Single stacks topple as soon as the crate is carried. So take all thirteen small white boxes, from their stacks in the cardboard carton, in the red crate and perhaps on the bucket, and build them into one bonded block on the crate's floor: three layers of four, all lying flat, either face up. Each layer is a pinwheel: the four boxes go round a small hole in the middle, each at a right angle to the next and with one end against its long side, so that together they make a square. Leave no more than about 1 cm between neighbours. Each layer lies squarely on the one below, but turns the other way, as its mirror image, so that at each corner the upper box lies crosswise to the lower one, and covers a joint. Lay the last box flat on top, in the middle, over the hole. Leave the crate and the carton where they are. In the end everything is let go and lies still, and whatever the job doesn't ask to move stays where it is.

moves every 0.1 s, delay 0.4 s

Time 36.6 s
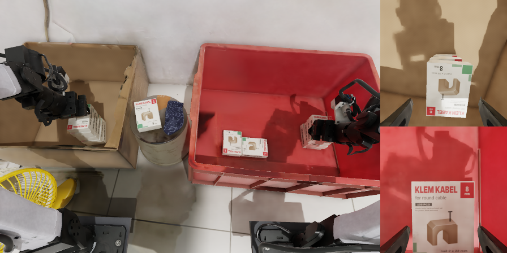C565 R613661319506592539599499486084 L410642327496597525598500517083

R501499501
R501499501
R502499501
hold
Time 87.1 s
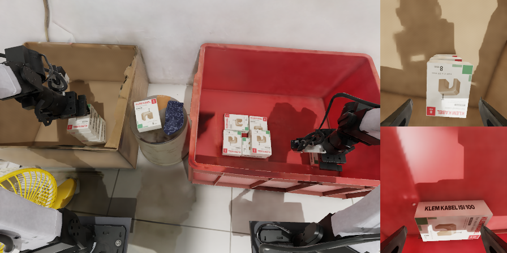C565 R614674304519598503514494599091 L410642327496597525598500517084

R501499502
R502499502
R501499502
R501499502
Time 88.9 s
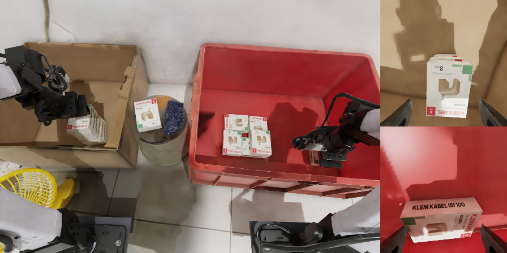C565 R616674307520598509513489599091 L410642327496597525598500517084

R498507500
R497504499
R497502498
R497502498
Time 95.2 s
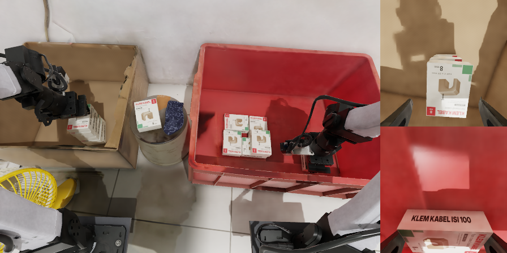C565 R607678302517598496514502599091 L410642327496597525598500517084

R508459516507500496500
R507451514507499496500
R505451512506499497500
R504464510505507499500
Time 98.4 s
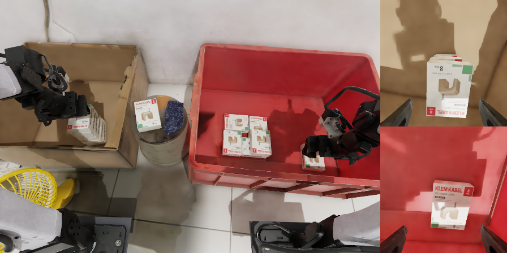C565 R607664302502599512600499492091 L410642327496597525598500517084

R499510497
R499510497
R499508498
R500505498
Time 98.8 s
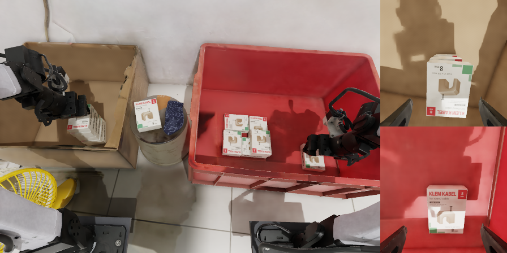C565 R608665303504599515599498486091 L410642327496597525598500517084

R500502498
hold
hold
R501508499501501501493
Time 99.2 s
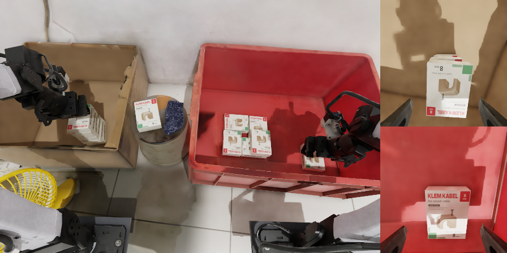C565 R608668303504599515599498486091 L410642327496597525598500517084

R501515499501501501493
R500518497
R499516496
R500511497
R501509498
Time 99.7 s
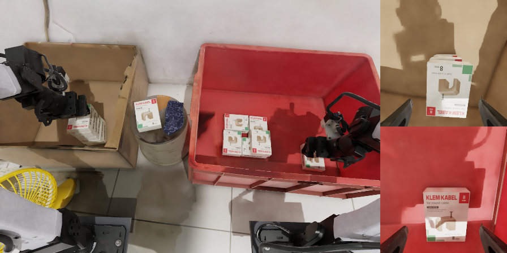C565 R608670303504599516599498485087 L410642327496597525598500517084

R501509498
R501509499
R500509499
R501506499
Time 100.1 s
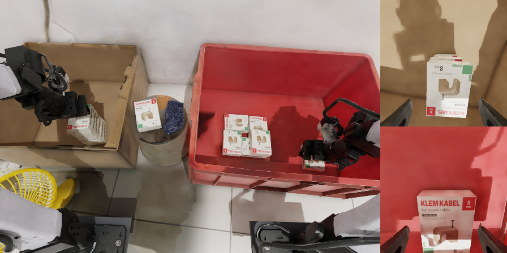C565 R608675303503599516599499484085 L410642327496597525598500517084

R501503500
hold
hold
hold
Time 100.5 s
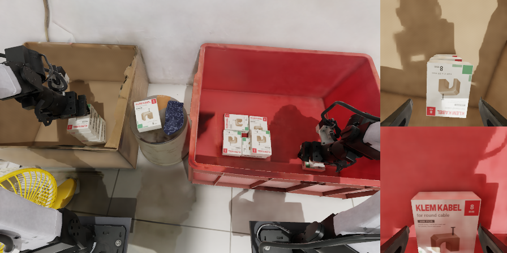C565 R608678302503599516599499484085 L410642327496597525598500517084

R501500501501499500469
R501500501500499500469
R501500500500499500486
R500500500500499500490
R500500500500499500490
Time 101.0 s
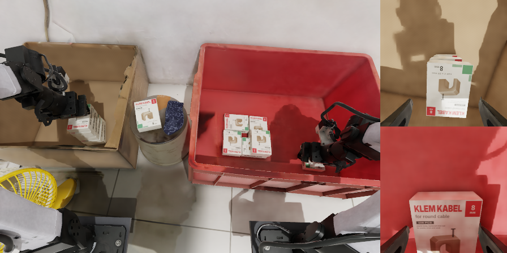C565 R608678302503599515599500484085 L410642327496597525598500517084

R500500500500499500490
R503494504502499499490
R506488509504499498490
R506477509504500497490
R507466510504500497490
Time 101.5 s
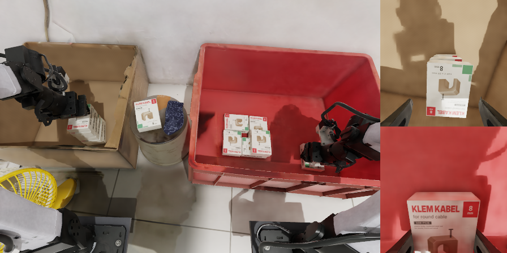C565 R609678302503599516599500484065 L410642327496597525598500517084

R504455511505493496490
R501450513506485495490
R492453515507479496490
R484458516506475496490
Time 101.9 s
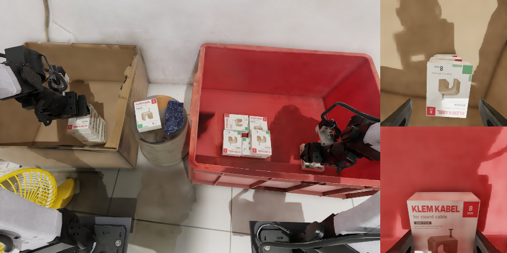C565 R608677301502599515599501485065 L410642327496597525598500517084

R475464517506474496490
R469468517506473497490
R466473515505473497490
R463477511504474498490
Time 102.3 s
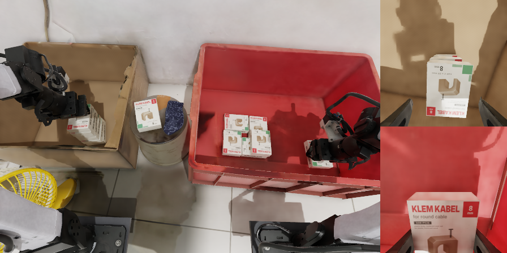C565 R607665301500599516600500497065 L410642327496597525598500517084

R460481509504474498490
R460482509504474499490
R459485508503474499490
R459487508503475499490
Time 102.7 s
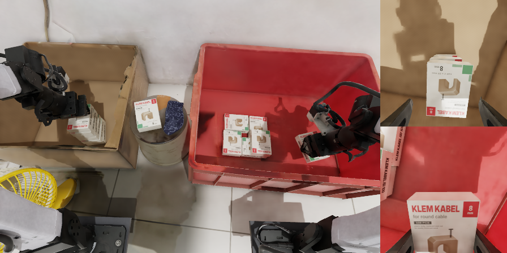C565 R597658305497598518597499525065 L410642327496597525598500517084

R459490507503475499490
R459493506502475500490
R459495505501475500490
R459497505501475500490
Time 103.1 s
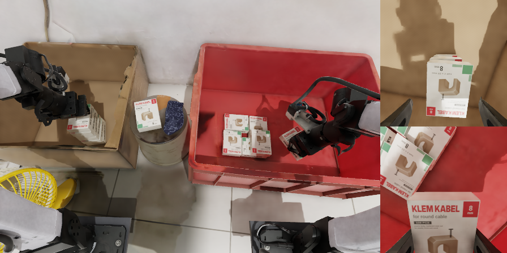C565 R585655307492598517586499551065 L410642327496597525598500517084

R460498508501476500490
R460499509501476501490
R460498511501476501490
R460498512502475501490
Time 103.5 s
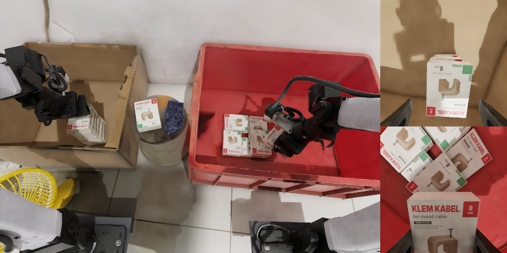C565 R572655308488598514569499572065 L410642327496597525598500517084

R459498512503475501490
R459500511503475501490
R461501510502476501490
R465501509502479501490
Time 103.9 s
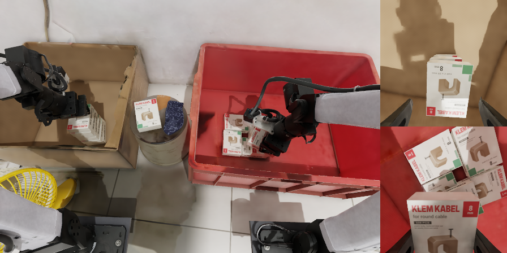C565 R560656310485598509548500588065 L410642327496597525598500517084

R471500509502482501490
R481504507502489501490
R488507506502494501490
R493508503501497501490
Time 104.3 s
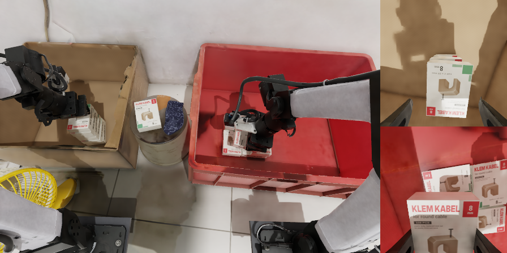C565 R548658312482598505524499597065 L410642327496597525598500517084

R493507503
R494506502
R494506501
R494507500
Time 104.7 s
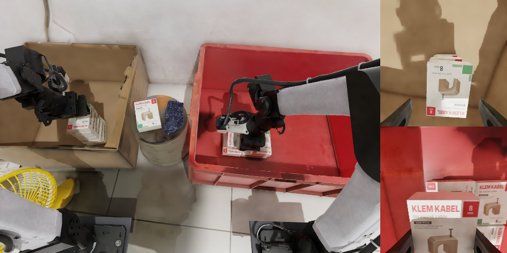C565 R543661313482598503513500599065 L410642327496597525598500517084

R494507499
R495504498
R495502497
R495500497
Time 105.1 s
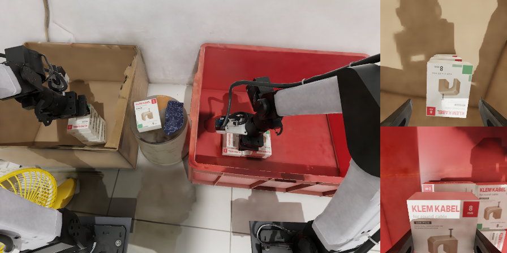C565 R543664314481598504512499599065 L410642327496597525598500517084

R495500497
R495500497
R495500497
R496500497
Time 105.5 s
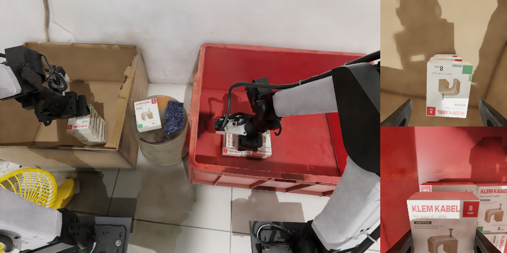C565 R543665314481598504512498599065 L410642327496597525598500517084

R497500498
hold
hold
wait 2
R499506501
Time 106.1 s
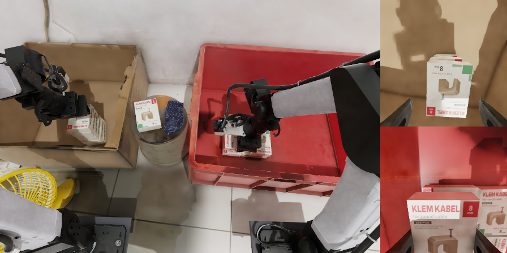C565 R542665313481598503511499599065 L410642327496597525598500517084

R499511501
R499515499499501501490
R499515497
R499512497
R500509498
R503508498499501499490
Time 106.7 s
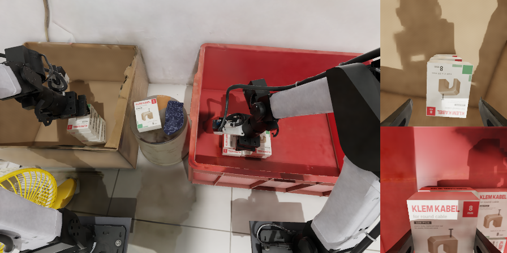C565 R541667315480598505511497599065 L410642327496597525598500517084

R505507497499501497490
R508508497499501495490
R508506498499501495490
R507505498499501496490
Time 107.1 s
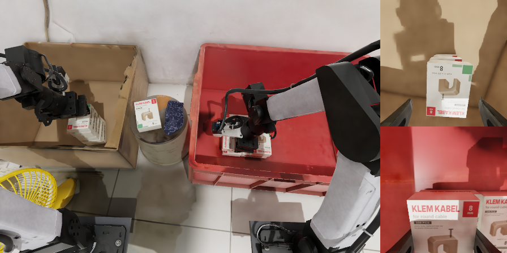C565 R541670314480598505511497599065 L410642327496597525598500517084

R505503499500501497490
R505503499
R504503499
R504502499
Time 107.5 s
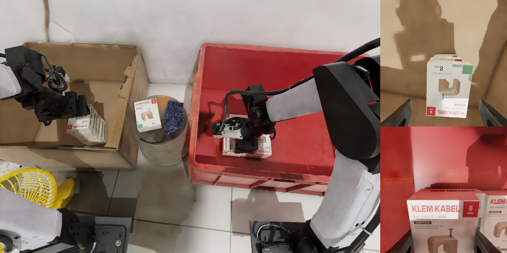C565 R542671314481598504511498599065 L410642327496597525598500517084

R503502499
R502502499
R501501500
R501501500
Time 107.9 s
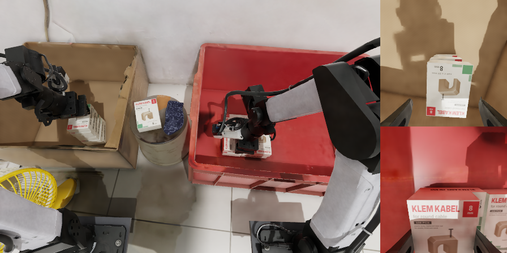C565 R542672314482598504511497599065 L410642327496597525598500517084

hold
hold
R499499501500500500520
R499498502501500501520
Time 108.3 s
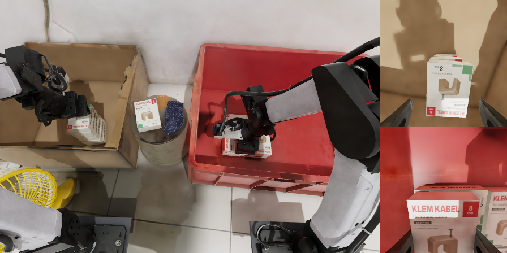C565 R543672314484599504511498599065 L410642327496597525598500517084

R498490508503500501513
R496482513506500502500
R496471513507500502500
R496459514507500503500
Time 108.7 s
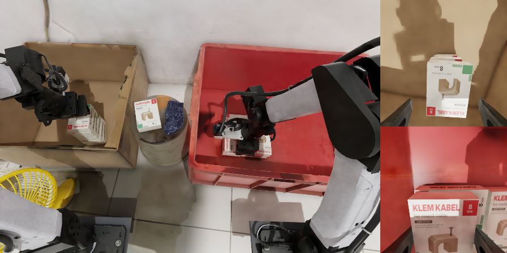C565 R543672314484599504511498599077 L410642327496597525598500517084

R496451512507499502500
R497450510506499502500
R496438511508507504500
R494425513511515506500
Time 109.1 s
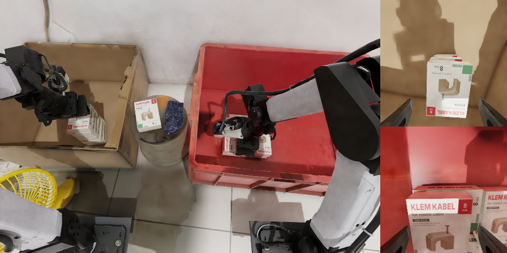C565 R543671314484598506511496599084 L410642327496597525598500517084

R490415515513522508500
R488413513513525509500
R482417512510526510500
R478419511508527510500
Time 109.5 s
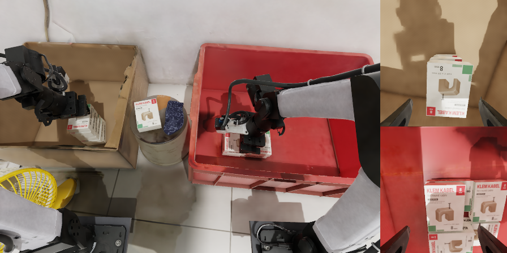C565 R543656313483598507514495599084 L410642327496597525598500517084

R469427512506529510500
R462433512504530509500
R459449512502528508500
R459462513501527507500
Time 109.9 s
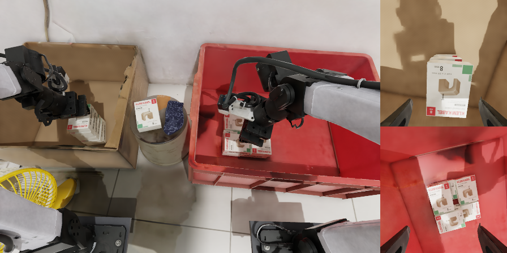C565 R540635313480597517533490594084 L410642327496597525598500517084

R461474512498525506500
R476485509498519504500
R475488510499518503500
R469488510500518503500
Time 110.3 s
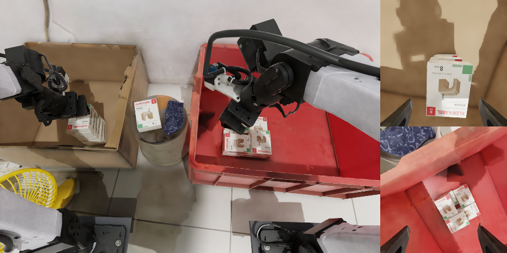C565 R526615315478594525557491581084 L410642327496597525598500517084

R459488511500519504500
R470490509500516503500
R472493510499517502500
R468495511499518502500
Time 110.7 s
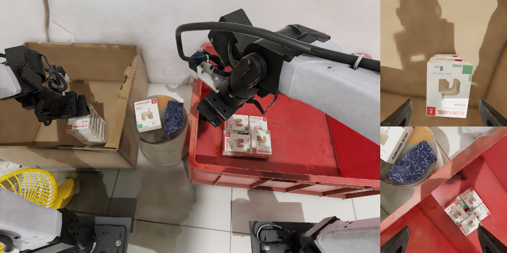C565 R515613316480595525571496570084 L410642327496597525598500517084

R460497511500519502500
R470497509500516502500
R471498510500517501500
R468499511500518500500
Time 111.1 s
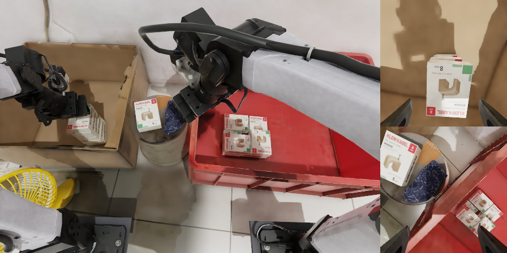C565 R503613317482595525580500560084 L410642327496597525598500517084

R461502512500518500500
R470502509501515500500
R473501510501515500500
R474498511502515500500
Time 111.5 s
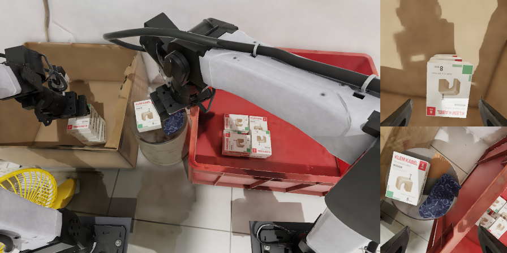C565 R492616318486596524588501548084 L410642327496597525598500517084

R472498511502514500500
R476500508502513500500
R481499509502511500500
R485496509503509500500
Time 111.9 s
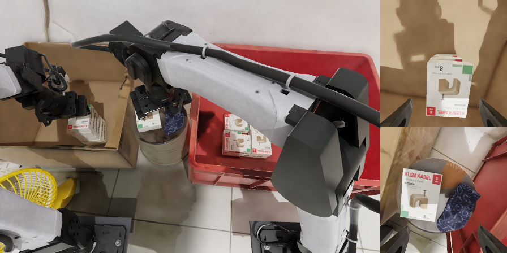C565 R482619319491597522593500537084 L410642327496597525598500517084

R491498508503506501500
R496500507503504501500
R499501506503502501500
R500504505503502500500
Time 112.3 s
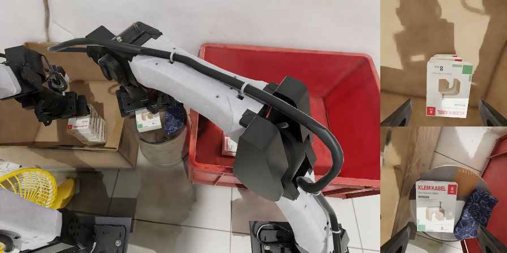C565 R473622320496598521597499525084 L410642327496597525598500517084

R503507503
R503505502
R503502502
R503498502
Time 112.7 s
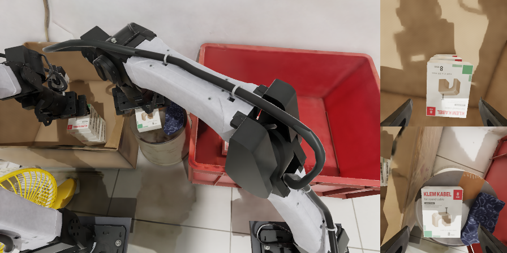C565 R471623321495597523598500522084 L410642327496597525598500517084

R502495503
R502494503
R501493503
R501493503
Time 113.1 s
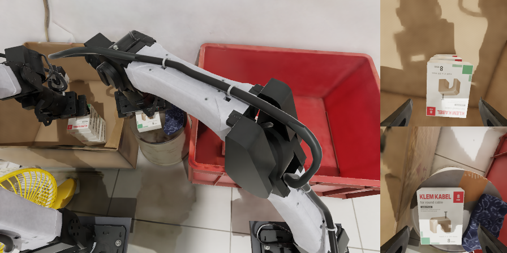C565 R471626321496597523598500521084 L410642327496597525598500517084

R501493503
R500494502
R500494501
R500494501
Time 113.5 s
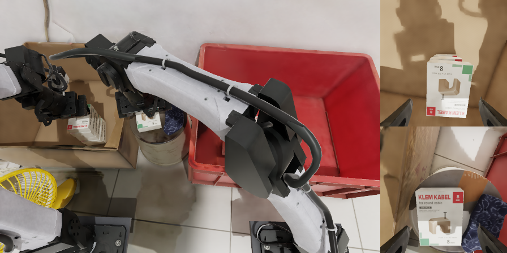C565 R471627321496597523598499521084 L410642327496597525598500517084

R499494501
R499494500
R499494500
R499495500
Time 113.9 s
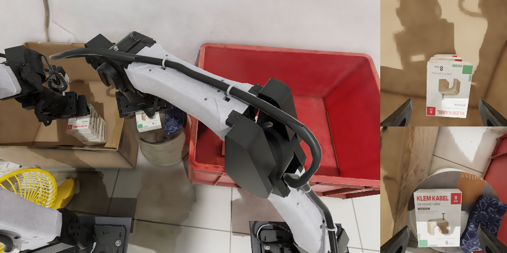C565 R472626322497597524598498520084 L410642327496597525598500517084

R499495500
R499495500
R499495500
R499495501
R500496501
R500498501
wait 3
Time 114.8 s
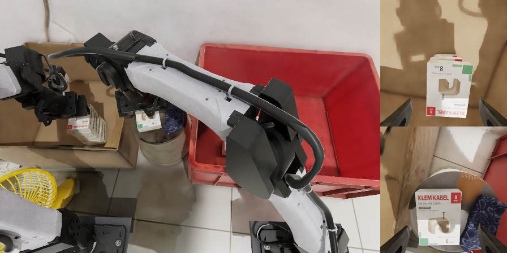C565 R471626322497597524598498520084 L410642327496597525598500517084

hold
R499507500 L501506500
R498513499 L502512501500501501500
R499517498 L502516500499502500500
R502521495498499498500 L504521495497502499500
R502521494497499497500 L504521493496502499500
R502520494497499497500 L504518494497503500500
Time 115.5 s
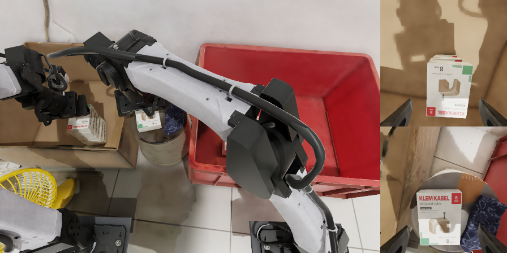C565 R471625323495597526598500520084 L410642327495596526598500517084

R501520494498499498500 L504516495497503500500
R501523494497499497500 L504516495497502500500
R503524493497499497500 L504517495497502499500
R503520494497499497500 L504515495497502499500
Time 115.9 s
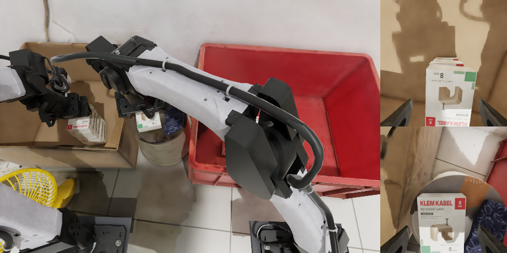C565 R470628323494596526598500520084 L410645328495596526599500517084

R504520493497499497500 L504512494498502499500
R503516494497499497500 L504509495
R504516494497499497500 L504508494
R503514494497499497500 L503507495
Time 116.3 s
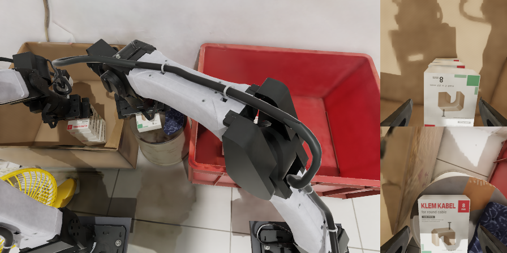C565 R469630323494596527598501521084 L410648328495596526599500516084

R503514494497499497500 L503507495
R502513495497499497500 L503506496
R502512496497500498500 L503504498
R502511497 L502503499
